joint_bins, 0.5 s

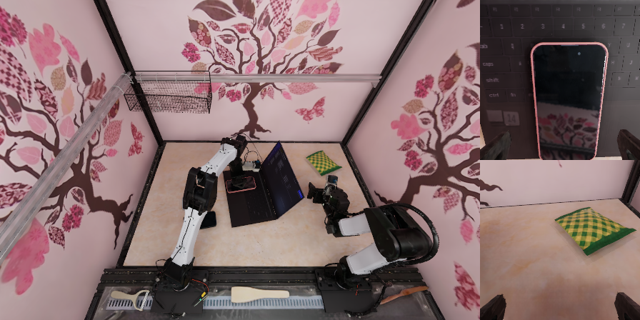R joints 4 90 15 58 8 5, 370 -301 91, 95 -7 -30, -8 -100 -3, 93. L joints -23 137 125 -73 9 56, 433 84 65, 1 -16 -99, -99 -17 2, 92. Camera -124 90 870, 64 -1 -77, -1 -100 0

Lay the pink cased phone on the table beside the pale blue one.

128 128 128 128 128 128 255 127 132 133 127 128 127 255
